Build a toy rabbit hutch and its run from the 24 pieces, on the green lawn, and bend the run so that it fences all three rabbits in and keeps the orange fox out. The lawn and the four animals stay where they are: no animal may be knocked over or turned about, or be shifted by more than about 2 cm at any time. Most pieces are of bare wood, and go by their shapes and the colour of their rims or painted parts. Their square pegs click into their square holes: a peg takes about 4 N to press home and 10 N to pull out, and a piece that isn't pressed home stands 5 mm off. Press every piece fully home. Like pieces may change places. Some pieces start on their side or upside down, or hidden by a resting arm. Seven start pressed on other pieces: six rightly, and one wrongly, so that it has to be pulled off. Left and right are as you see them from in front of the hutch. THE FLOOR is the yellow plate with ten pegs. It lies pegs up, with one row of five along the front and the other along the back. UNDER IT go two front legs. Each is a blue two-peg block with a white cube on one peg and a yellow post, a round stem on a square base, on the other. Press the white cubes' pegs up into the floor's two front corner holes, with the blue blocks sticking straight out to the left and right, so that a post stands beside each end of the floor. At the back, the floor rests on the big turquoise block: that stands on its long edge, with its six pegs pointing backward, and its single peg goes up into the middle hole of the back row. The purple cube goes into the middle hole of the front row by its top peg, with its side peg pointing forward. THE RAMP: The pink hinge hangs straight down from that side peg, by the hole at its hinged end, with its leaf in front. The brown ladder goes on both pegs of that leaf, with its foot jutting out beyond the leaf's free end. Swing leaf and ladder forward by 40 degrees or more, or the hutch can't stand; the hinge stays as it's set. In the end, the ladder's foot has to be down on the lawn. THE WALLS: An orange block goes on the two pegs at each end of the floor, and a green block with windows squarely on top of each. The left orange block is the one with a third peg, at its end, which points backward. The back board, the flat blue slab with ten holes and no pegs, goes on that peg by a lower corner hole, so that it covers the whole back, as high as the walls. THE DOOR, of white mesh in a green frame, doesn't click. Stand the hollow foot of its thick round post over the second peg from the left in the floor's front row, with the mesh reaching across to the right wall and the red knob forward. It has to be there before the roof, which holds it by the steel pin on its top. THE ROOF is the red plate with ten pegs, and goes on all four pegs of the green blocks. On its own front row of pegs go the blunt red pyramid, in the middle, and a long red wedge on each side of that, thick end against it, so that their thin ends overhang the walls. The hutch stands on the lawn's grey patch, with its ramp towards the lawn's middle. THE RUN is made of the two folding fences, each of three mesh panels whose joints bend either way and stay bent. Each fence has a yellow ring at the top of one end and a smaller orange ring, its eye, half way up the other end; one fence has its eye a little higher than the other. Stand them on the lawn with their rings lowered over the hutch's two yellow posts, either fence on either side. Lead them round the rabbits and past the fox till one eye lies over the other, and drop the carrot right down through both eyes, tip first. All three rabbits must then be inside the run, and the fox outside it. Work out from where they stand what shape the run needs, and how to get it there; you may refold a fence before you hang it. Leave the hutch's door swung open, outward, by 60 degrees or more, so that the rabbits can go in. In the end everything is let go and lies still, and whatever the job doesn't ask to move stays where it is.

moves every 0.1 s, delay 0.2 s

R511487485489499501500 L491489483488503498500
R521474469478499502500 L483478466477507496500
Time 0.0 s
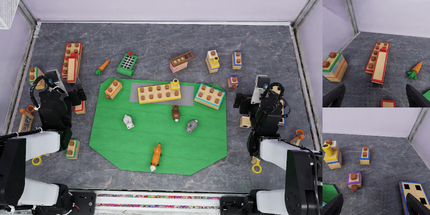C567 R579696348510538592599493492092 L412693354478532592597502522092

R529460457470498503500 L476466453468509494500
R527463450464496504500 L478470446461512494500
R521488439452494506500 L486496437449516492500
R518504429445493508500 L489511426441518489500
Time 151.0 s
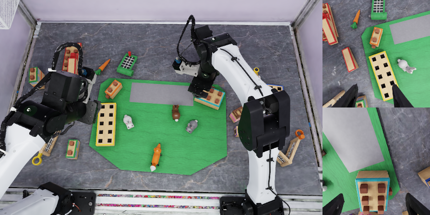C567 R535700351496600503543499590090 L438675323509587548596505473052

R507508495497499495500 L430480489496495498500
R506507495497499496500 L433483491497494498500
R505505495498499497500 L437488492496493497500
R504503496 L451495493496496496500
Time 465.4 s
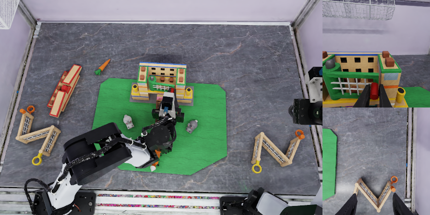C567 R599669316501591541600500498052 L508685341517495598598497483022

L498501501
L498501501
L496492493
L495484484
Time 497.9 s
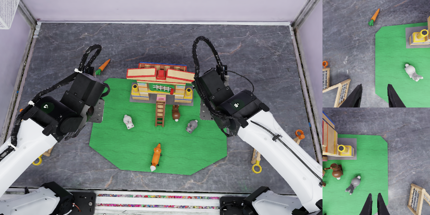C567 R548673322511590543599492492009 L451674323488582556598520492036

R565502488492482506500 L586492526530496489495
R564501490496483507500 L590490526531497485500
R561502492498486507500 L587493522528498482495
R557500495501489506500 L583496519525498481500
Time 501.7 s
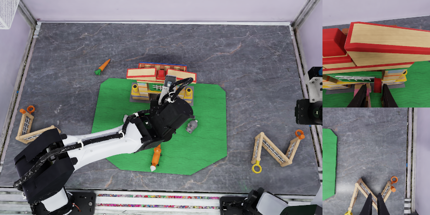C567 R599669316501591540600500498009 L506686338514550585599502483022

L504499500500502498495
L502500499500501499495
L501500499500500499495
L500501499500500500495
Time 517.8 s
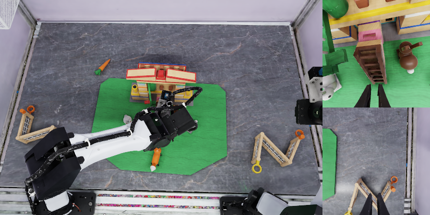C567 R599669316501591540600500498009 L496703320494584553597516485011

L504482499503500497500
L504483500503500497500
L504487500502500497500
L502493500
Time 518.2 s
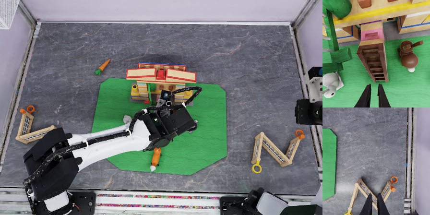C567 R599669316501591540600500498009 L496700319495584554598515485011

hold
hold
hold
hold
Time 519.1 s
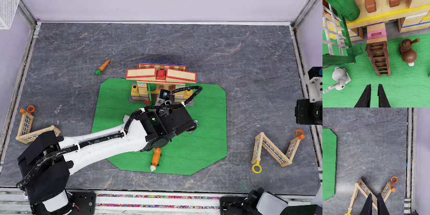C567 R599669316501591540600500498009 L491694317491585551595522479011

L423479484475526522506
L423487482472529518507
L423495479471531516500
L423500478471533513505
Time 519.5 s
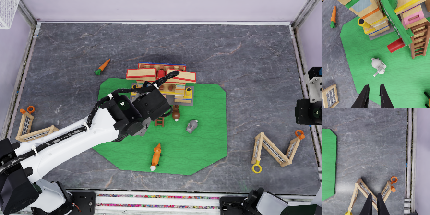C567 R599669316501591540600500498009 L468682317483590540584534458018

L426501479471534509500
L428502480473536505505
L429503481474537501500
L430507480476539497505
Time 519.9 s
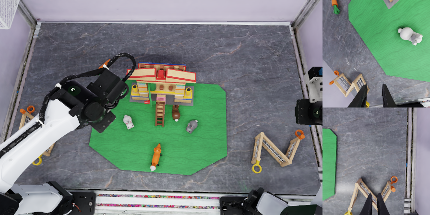C567 R599669316501591540600500498009 L445679316480595526570532436024

L431509480478540494500
L433514480481537492505
L434517482485534489500
L438524486490527489500
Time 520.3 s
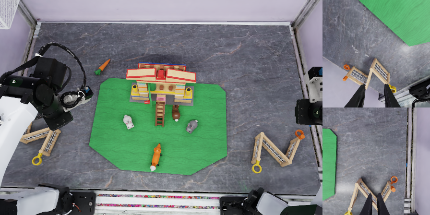C567 R599669316501591540600500498009 L414678313484598510550517415031

L441531491493521489500
L460540498497516489500
L474544503500513490500
L493541503500511491500
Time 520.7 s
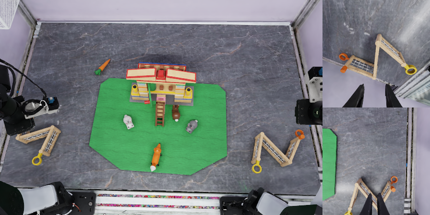C567 R599669316501591540600500498009 L393683309489599503541507409032

L502536501499508491500
L505526501500505493500
L505518501500503493500
L505512501500502494500
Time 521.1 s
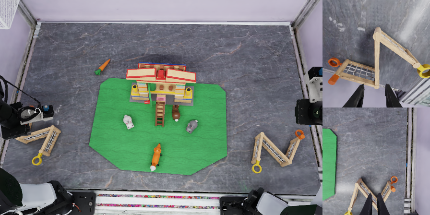C567 R599669316501591540600500498009 L388694308494600500533503405032

L506510500500501494500
L506510499500501494500
L506510499499501494500
L505509499499501494500
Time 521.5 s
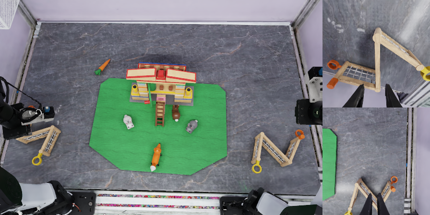C567 R599669316501591540600500498009 L388694309494600502531504405032

L504507499499500496500
L503503499
L502501499
hold
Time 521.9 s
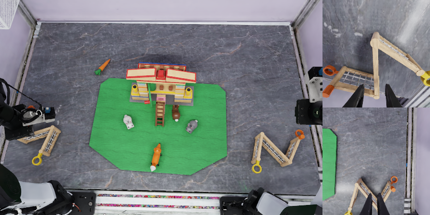C567 R599669316501591540600500498009 L389697309499600501531501405032

hold
hold
L499505502
L498510504501499501500
L499518503
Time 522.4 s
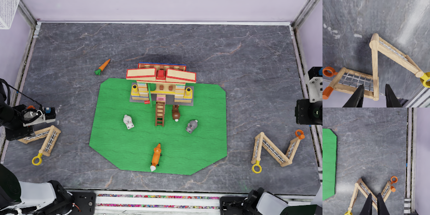C567 R599669316501591540600500498009 L389697309499600501531501405032

L500524501500499500500
L499521501
L498515504
L498507505
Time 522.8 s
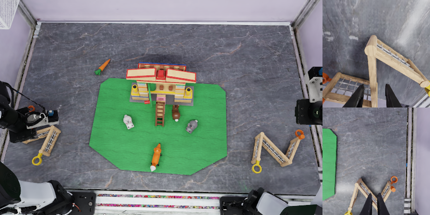C567 R599669316501591540600500498009 L390702308500600500531500405032

L498503504
L499502503
L499501502
hold
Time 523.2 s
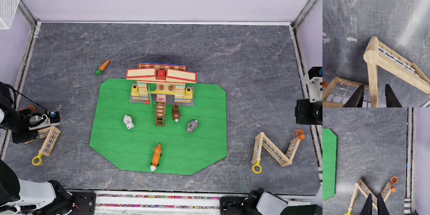C567 R599669316501591540600500498009 L389705309499600501531501405032

hold
L500501500499499500468
L500500501499499500468
L500500501500499500487
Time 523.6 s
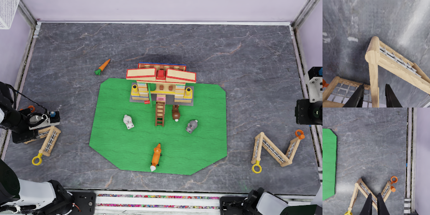C567 R599669316501591540600500498009 L389705309499600501531501405013

L500500501500499500493
L500500501500500500493
L500500501500500500493
hold
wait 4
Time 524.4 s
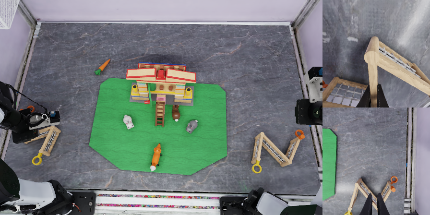C567 R599669316501591540600500498009 L389705309499600501532501405008

hold
L503488495498500499493
L506477491496500498493
L510468497497491499493
L514463505499482500493
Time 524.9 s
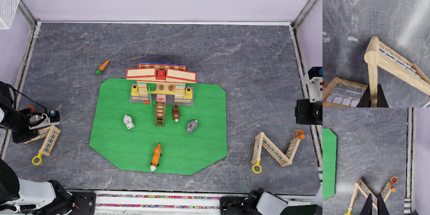C567 R599669316501591540600500498009 L389704309500600499533499406008

L528464517500466501493
L538466525501452501493
L548471530501445500493
L550478531500442499493
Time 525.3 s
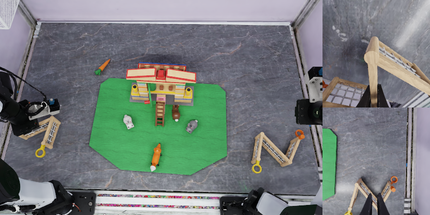C567 R599669316501591540600500498009 L396694315499600501553501415008

L551485531499442499493
L551488532499443499493
L550489533499444499493
L549489534500446500493
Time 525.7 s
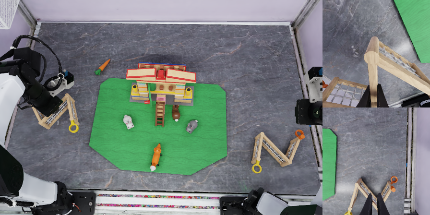C567 R599669316501591540600500498009 L415689327500600501586501450008

L548490533500450500493
L548491531500454500493
L541492527500462500493
L534493523500469500493
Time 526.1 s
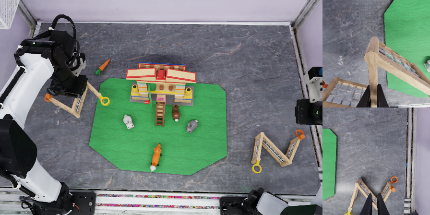C567 R599669316501591540600500498009 L431688338500600501599500487008

L524497514499478501493
L518500507499485501493
L513505501499491501493
L512507499501495501493
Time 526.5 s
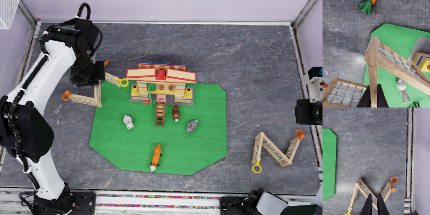C567 R599669316501591540600500498009 L444688346501600501599498516008

L512509499501497502493
L512512499
L508509500
L502506500
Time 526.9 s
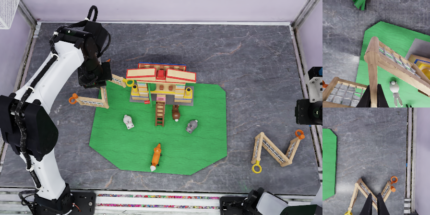C567 R599669316501591540600500498009 L449691345501600500598498520008

L499502501
L498501501
L498500500
L498500500
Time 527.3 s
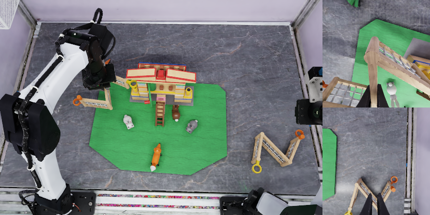C567 R599669316501591540600500498009 L450692345502600500598498520008

L497500500
L498499500
L498498500
L499498500
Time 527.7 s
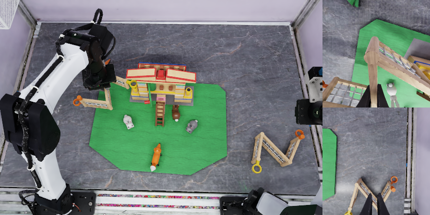C567 R599669316501591540600500498009 L450693345501600500598499521008

L499498500
L499498500
L500498500
L500497500
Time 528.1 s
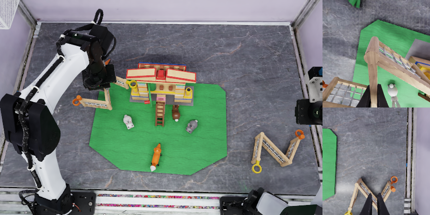C567 R599669316501591540600500498009 L450693345500600501598500520008

L500497500
L503500500
L505503499
L505505499
L503506500
L501503501
L500500502
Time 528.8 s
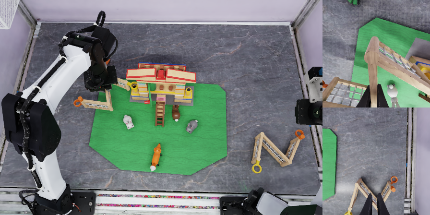C567 R599669316501591540600500498009 L451695345500600500598500520008

hold
hold
hold
L499496502
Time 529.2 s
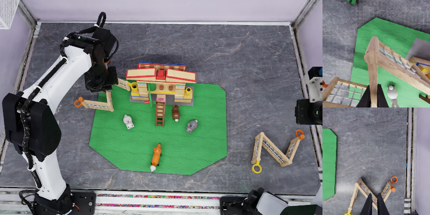C567 R599669316501591540600500498009 L451695345500600501598500520008

L499494503
L499495503
L499497503
L499498502
L499498502
L499498502
L499498502
L499498502
L499498502
L500498501
L500498501
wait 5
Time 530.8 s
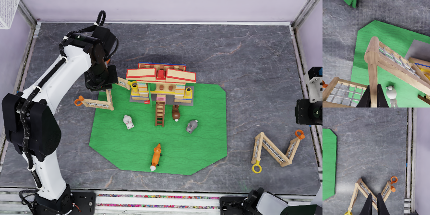C567 R599669316501591540600500498009 L451695346500600502598500520008

L501505500
L501509501
L500513500
L500517499
L500517498
L500512499
L501508500
L500508500
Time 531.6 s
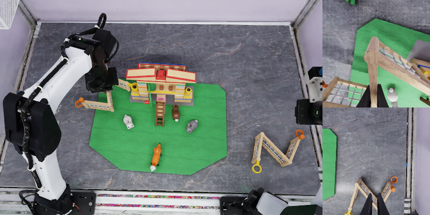C567 R599669316501591540600500498009 L451697345500600502598500520008

L500508499
L500508499
L500506499
L501504499
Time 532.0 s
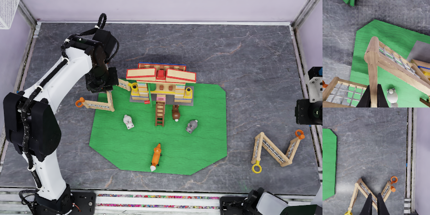C567 R599669316501591540600500498009 L451698345500600502598500520008

L500503499
L501502499
L500502498
L500502499
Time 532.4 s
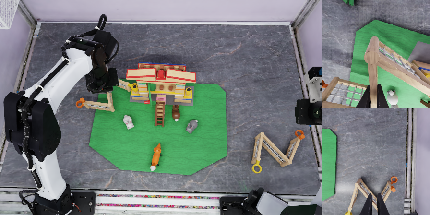C567 R599669316501591540600500498009 L451698346500600502598500520008

L500502499
hold
hold
L500505499
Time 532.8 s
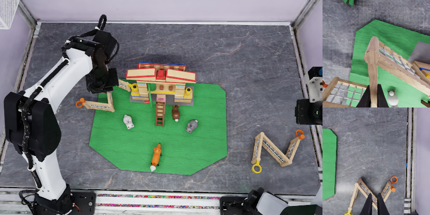C567 R599669316501591540600500498009 L451699346500600502598500520008

L500509499
L500512499
L500513500
L501510502
L501507503
L501504503501500500515
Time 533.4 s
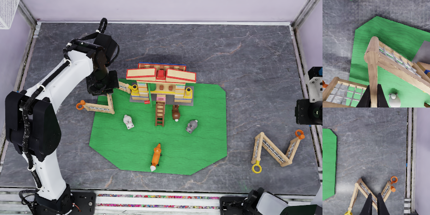C567 R599669316501591540600500498009 L451702345499600501598500520008

L501503503501500500515
L501502502500500500512
L500502502
L500502501
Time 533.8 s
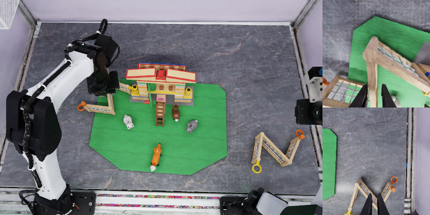C567 R599669316501591540600500498009 L451703345500600501598500520022

hold
L499487496498500500500
L497475490496500501500
L497464490496500501500
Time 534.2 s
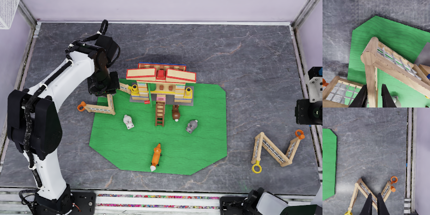C567 R599669316501591540600500498009 L451703345500600500598500520022

L497458490496500501500
L498447493498502500500
L498438495500503500500
L498427495508513500500
